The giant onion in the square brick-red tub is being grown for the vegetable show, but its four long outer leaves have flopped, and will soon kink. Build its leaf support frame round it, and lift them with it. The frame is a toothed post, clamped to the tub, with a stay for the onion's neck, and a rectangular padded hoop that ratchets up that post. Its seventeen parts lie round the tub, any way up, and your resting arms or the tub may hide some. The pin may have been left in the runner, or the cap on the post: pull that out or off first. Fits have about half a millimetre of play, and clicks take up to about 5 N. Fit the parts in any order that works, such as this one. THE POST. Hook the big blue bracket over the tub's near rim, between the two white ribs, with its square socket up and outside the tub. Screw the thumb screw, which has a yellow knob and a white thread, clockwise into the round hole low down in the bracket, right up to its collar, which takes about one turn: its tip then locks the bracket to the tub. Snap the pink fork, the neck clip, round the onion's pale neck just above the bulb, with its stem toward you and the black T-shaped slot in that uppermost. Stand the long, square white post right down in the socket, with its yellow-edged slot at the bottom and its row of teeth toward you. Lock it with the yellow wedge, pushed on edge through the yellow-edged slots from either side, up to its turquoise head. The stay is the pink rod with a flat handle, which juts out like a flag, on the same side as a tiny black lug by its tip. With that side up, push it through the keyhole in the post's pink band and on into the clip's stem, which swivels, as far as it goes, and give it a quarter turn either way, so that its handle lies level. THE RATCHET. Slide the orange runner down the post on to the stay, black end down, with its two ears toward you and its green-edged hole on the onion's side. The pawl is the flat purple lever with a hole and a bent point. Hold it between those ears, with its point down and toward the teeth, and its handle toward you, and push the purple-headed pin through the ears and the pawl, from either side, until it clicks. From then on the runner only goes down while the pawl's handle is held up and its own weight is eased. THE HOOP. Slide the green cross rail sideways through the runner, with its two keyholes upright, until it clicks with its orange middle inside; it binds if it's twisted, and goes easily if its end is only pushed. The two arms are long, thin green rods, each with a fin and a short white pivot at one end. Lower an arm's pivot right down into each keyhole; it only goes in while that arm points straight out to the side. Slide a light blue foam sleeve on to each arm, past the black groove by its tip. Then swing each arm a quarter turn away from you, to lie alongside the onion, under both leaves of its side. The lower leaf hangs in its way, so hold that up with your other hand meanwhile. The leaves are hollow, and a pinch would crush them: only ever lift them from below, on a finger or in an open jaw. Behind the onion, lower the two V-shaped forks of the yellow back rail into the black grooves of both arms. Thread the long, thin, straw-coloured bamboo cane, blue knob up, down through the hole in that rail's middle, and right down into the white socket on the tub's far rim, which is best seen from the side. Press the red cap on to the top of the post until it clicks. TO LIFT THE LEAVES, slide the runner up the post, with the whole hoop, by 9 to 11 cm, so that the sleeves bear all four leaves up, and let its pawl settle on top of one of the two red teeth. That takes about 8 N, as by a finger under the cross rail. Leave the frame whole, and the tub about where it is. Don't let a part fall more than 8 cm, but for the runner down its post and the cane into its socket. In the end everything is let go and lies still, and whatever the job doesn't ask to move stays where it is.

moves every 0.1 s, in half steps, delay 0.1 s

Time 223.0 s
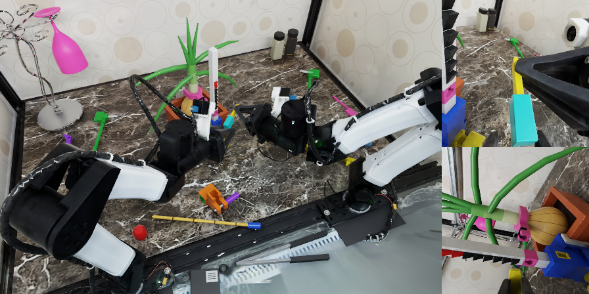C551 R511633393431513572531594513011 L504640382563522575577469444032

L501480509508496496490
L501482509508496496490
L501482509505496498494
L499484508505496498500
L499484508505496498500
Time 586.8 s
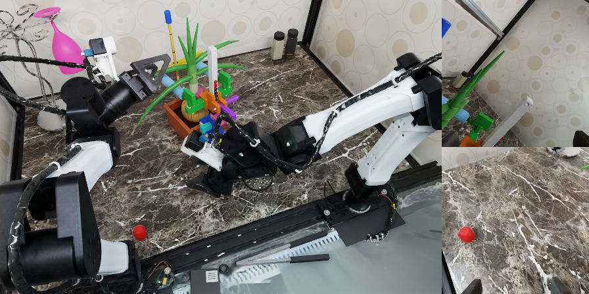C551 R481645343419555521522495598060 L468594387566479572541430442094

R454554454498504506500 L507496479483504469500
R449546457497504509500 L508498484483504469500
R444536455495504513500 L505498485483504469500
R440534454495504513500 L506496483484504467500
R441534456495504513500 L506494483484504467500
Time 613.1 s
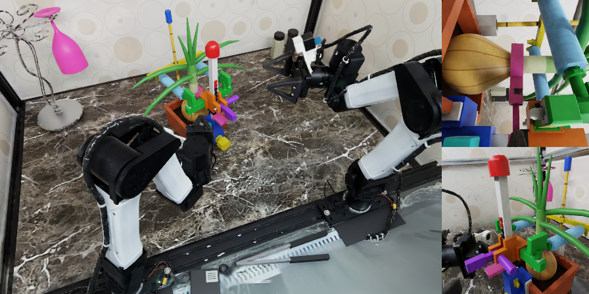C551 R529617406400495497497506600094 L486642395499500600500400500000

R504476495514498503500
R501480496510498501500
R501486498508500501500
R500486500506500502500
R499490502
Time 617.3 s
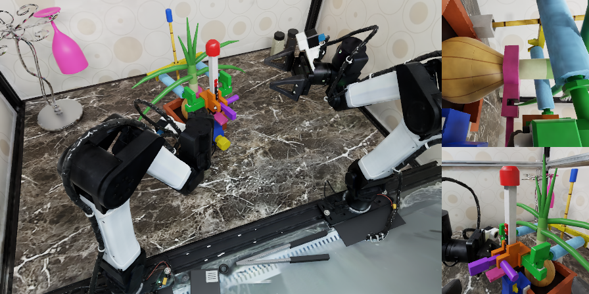C551 R530614405400494496496501600094 L487640401500509600507401509000

L501410503522498486500
L501404503522498484500
L501398503525498483500
L499396502525498483500
L499390502526498481500
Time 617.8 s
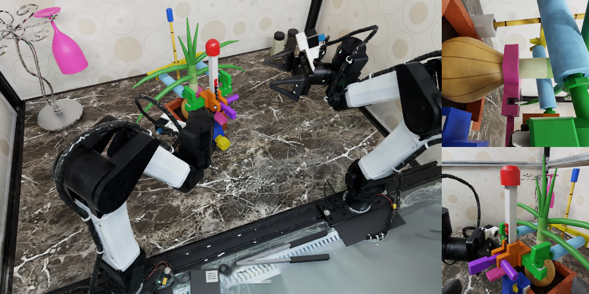C551 R530614405400494496496501600094 L487639401501512599509401512000

L499386502527498482500
L499386504528498480500
L499384504528498480500
L499380504530498481500
L499380504531498479500
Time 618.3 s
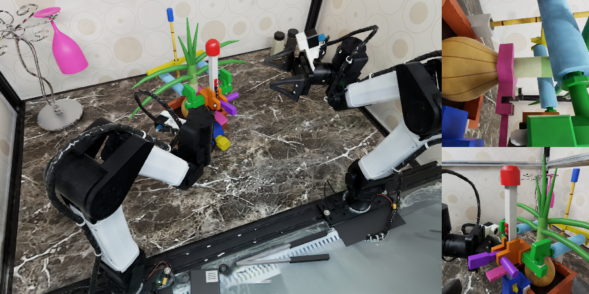C551 R530614405400494496496501600094 L487637400501513599510401513000

L499378504531496479500
L499374504531496479500
L499374504531496479500
L497372503533496478500
L497370503533496478500
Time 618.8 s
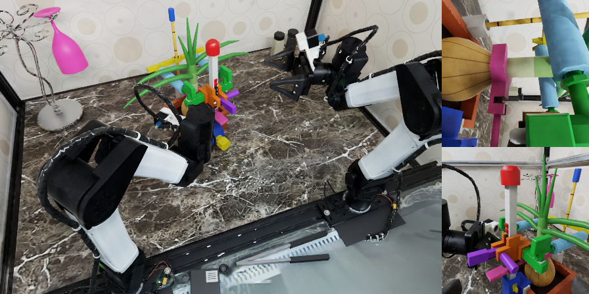C551 R530614405400494496496501600094 L487635401501514599510402514000

L497370503533498478500
L497368503533496478500
L497366503533498478500
L497364503533498478500
L497364503533498478500
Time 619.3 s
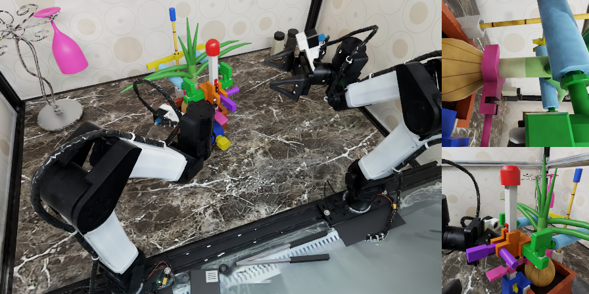C551 R530614405400494496496501600094 L487632401501515599511402515000

L497370501534498476500
L497374501534498476500
L497380501534498476500
L497382501533498478500
L497386501533498478500
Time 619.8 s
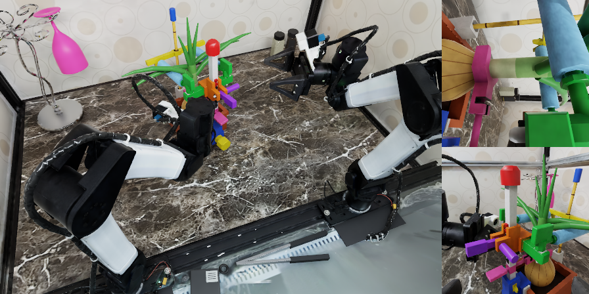C551 R530614405400494496496501600094 L487630401501514599510402514000

L497388501533498478500
L497394501531498479500
L497406501530498481500
L497420501526498481500
L497436501522498484500
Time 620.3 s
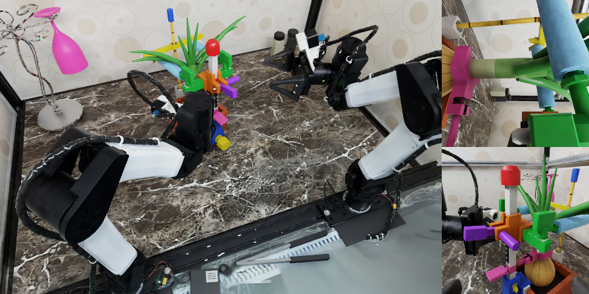C551 R530614405400494496496501600094 L487622401501509600507401508000

L497452501519498488500
L497470501514498490500
L498486499508498494500
hold
L500512500
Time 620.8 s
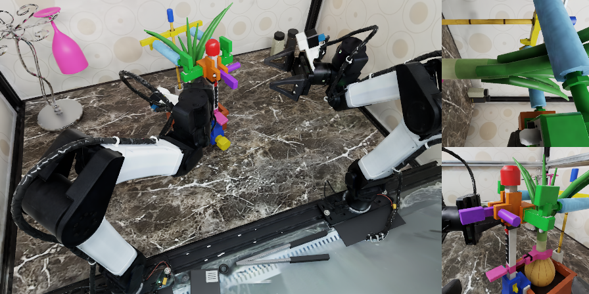C551 R530614405400494496496501600094 L487614401501497600499400497000

L500520500495500502500
L500524500492500504500
L500526500490500505500
L500528500490500505500
L500528500489500507500
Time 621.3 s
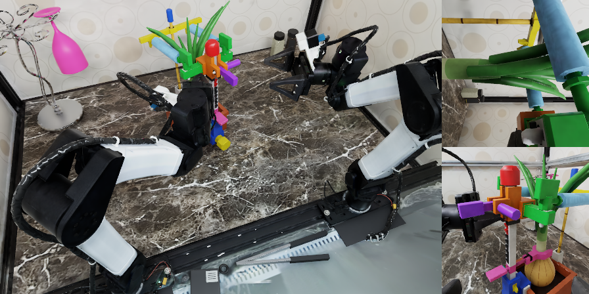C551 R530614405400494496496501600094 L487612401500495600498400495000

L500528500489500507500
L500528500489500507500
L502528501489500507500
L502526501491500507500
L502526501492500506500
L504522501492500506500
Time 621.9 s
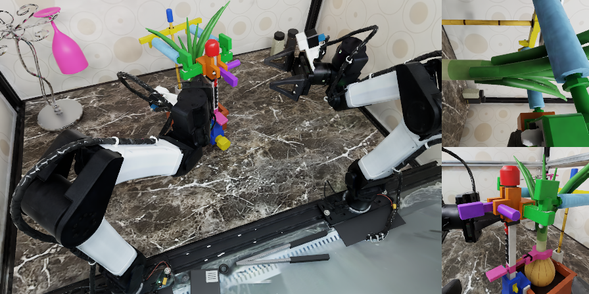C551 R530614405400494496496501600094 L487613401500497600498400497000

L504520501494502504500
L504518501494502504500
L504512501
L504510501
L504508501
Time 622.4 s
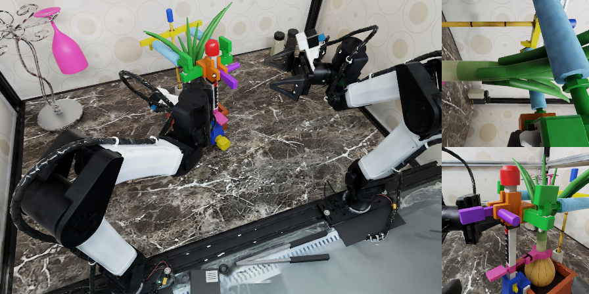C551 R530614405400494496496501600094 L487615401499500600500400500000

L504506501
L502504501
hold
hold
hold
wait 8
